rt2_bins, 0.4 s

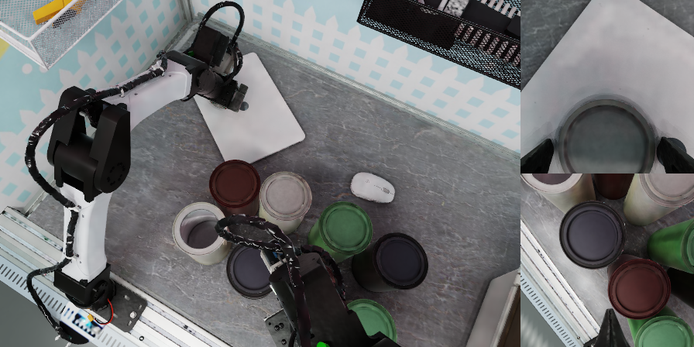R 167 -44 224, 18 27 -94, 84 -54 0, 0. L 549 329 30, 48 3 -88, 4 -100 -1, 99. Camera 135 5 762, 33 17 -93, 48 -88 2

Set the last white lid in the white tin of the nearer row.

0 128 128 128 129 128 128 255 128 127 128 128 128 128 0
